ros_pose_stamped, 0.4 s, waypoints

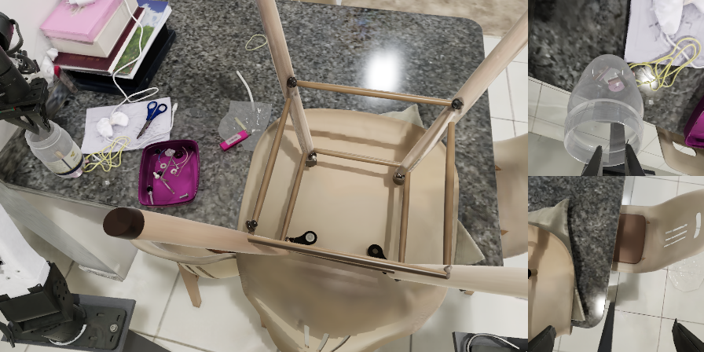R 276 -438 315, 50 2 -87, 2 -100 -1, 92. L 338 526 151, -7 -3 -100, 32 -95 0, 16. Camera -93 -4 707, 53 10 -84, 11 -99 -5
right_pose: {position: {x: 0.2760, y: -0.4383, z: 0.3154}, orientation: {x: -0.966, y: -0.006, z: -0.257, w: 0.009}}
right_gripper: {position: 0.0918}
left_pose: {position: {x: 0.3379, y: 0.5258, z: 0.1509}, orientation: {x: 0.986, y: 0.161, z: -0.037, w: 0.008}}
left_gripper: {position: 0.0160}

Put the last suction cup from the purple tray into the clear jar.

right_pose: {position: {x: 0.2761, y: -0.4382, z: 0.3156}, orientation: {x: -0.966, y: -0.006, z: -0.257, w: 0.009}}
left_pose: {position: {x: 0.3433, y: 0.5134, z: 0.1689}, orientation: {x: 0.987, y: 0.161, z: -0.027, w: 0.007}}
left_gripper: {position: 0.0147}
